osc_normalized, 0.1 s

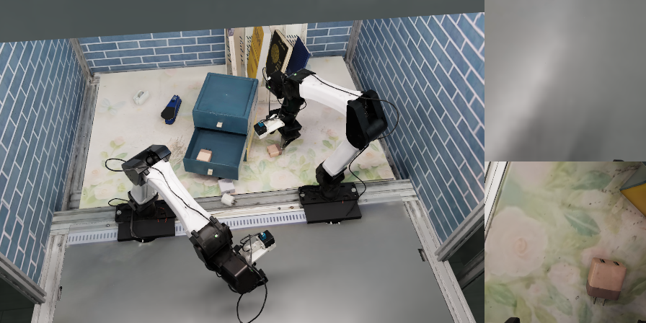R 164 -154 142, -5 22 -97, 92 40 4, 70. L -290 -19 122, 9 -57 -81, -88 -42 20, 60. Camera -696 67 1150, 61 -7 -79, -11 -99 0

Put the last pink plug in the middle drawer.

[0.077, -0.049, -0.074, 0.042, 0.044, -0.082, -0.53, 0.000, 0.000, 0.000, 0.000, 0.000, 0.000, -0.27]
